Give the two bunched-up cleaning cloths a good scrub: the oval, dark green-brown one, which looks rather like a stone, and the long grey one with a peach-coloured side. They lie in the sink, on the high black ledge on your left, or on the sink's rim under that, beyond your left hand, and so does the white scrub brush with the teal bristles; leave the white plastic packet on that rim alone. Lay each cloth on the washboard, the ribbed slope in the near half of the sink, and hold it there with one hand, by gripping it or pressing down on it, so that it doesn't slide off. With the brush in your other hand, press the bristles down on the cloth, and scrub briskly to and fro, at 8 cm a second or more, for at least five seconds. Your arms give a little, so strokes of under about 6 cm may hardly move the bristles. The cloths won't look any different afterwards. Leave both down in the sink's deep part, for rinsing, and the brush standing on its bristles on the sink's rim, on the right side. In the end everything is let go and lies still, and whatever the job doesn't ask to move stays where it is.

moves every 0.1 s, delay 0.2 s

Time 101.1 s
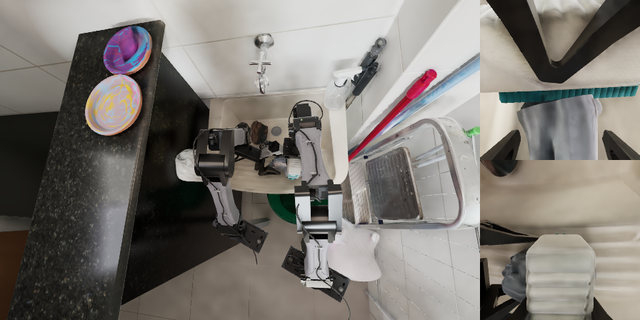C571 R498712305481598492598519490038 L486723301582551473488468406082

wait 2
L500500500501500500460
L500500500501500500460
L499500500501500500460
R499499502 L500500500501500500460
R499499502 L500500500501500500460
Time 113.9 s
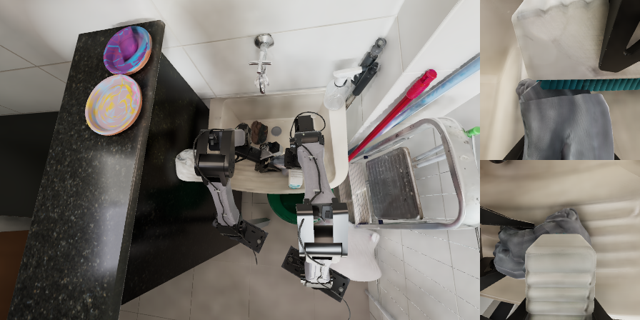C571 R499709298482598496598518491038 L486724300582551473488469406052

R496509497494500502490
R496506494494500502490
R496506495495500502490
R496506495495500502490
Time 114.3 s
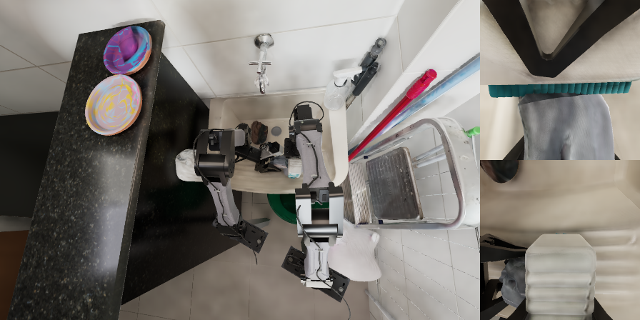C571 R499712306482598496598518491038 L486724300582551473488469406052

R496506496496500502490
R496506496496500502490
R496504496497500502490
R496503495497500502490
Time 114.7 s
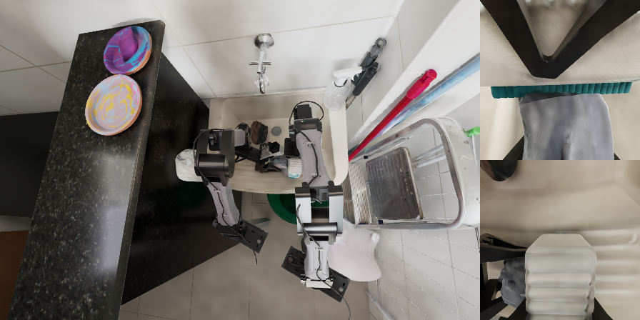C571 R499713306482598495598518491038 L486724300581551473488469406052

R497503495497500502490
R497503495497500502490
R497502495
R497502494
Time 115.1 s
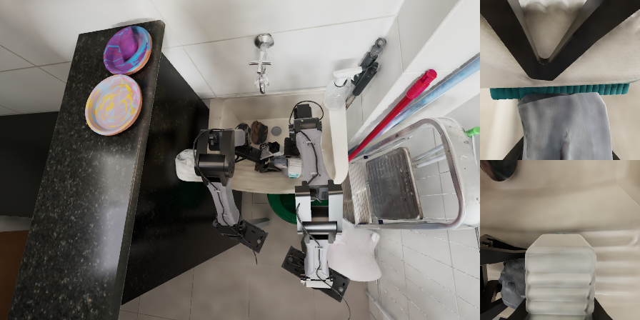C571 R499713306481598494598518491038 L486724300581551473488469406052

R497502494
R498502494
R498502494
R498501494
R499502495
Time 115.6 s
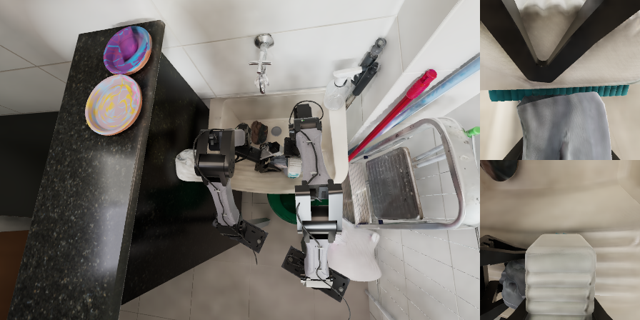C571 R499713306481598494598519490038 L486724300581551473488469406052

R499502495
R499502495
R499501495
R499501495
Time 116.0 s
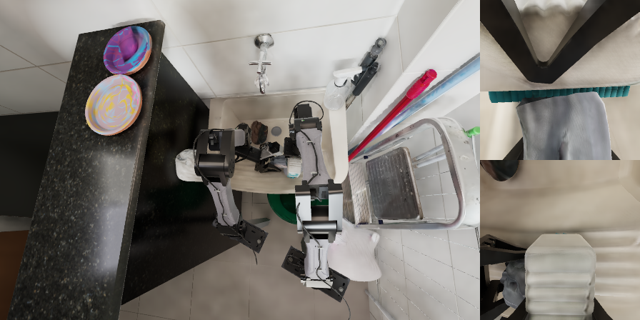C571 R499713306480598494598519490038 L486724300581551473488469406052

R500506509
R501510523
R502513536
R503516546
R502507515507499498490
R501499486511500498490
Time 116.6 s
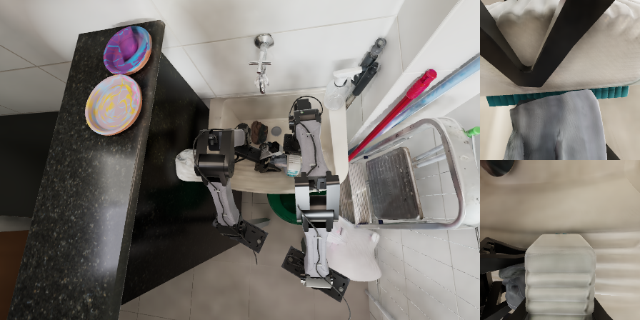C571 R498714308479596484597520488038 L486724301581551473489469406052

R500493472514500498490
R499490464508499497490
R498491457501499497490
R498491453499499497490
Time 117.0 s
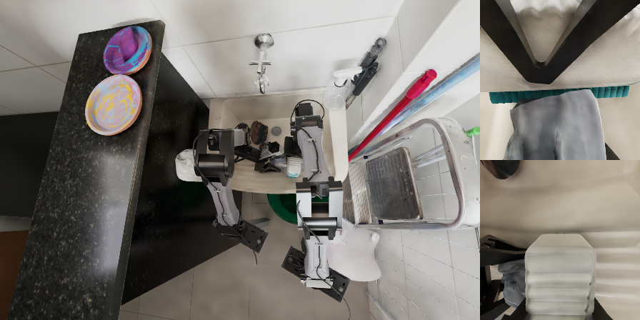C571 R498713304478597493597522490038 L486724300581552473489468406052

R500500485497499497490
R501509520495499497490
R502515543496499497490
R505517549500499496490
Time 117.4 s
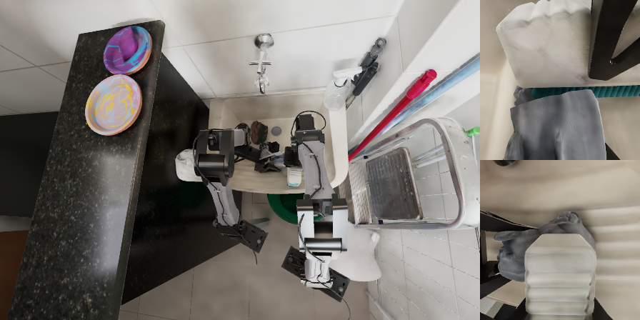C571 R498711299477597493597523490038 L486724300581552473489468406052

R505520555506499496490
R506523564510499496490
R504514533513500496490
R501502495515500497490
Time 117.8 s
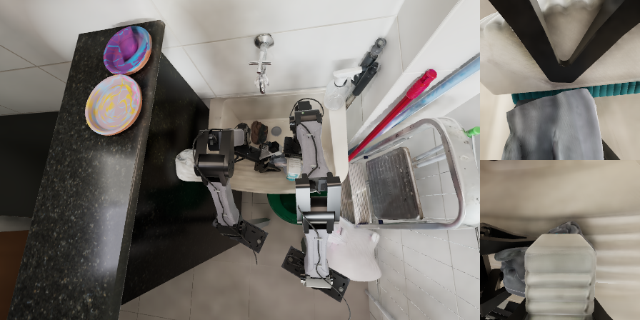C571 R498714307477595479597520487038 L486724301581552473489469406052

R500494476515500497490
R499492468510499496490
R499493460503499496490
R498491454500499496490
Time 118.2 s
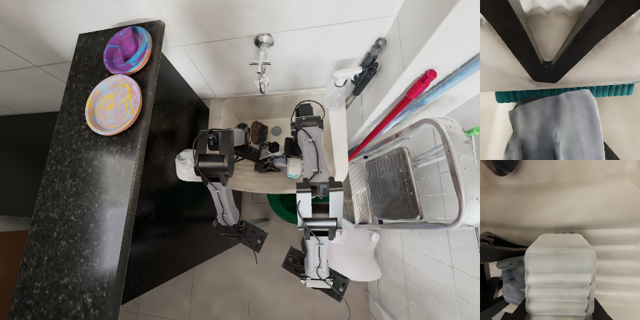C571 R498713304477597493597522489038 L486724301581552473488469406052

R500500486497499496490
R502509522496499496490
R503515544497499496490
R505518552501499496490
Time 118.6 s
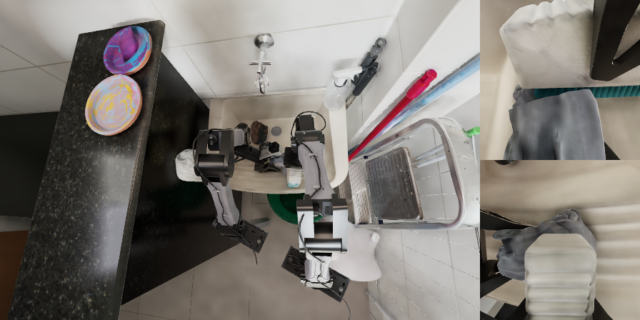C571 R497711299477597492597523489038 L486724301581552473489469406052

R506521559507499496490
R506524567511499496490
R503514533513499497490
R501502495514499497490
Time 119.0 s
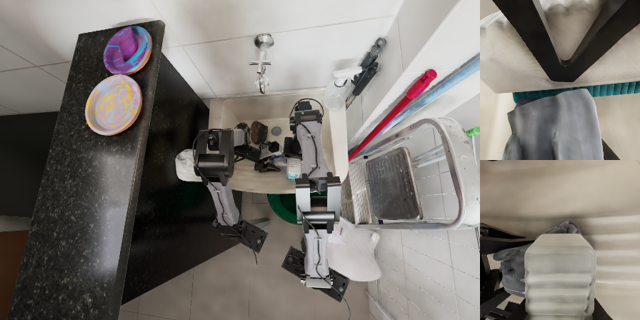C571 R498714307478595479597520487038 L486724301581552474489468406052

R500495475515499497490
R499492467511499496490
R499492459503499496490
R498491454500499496490
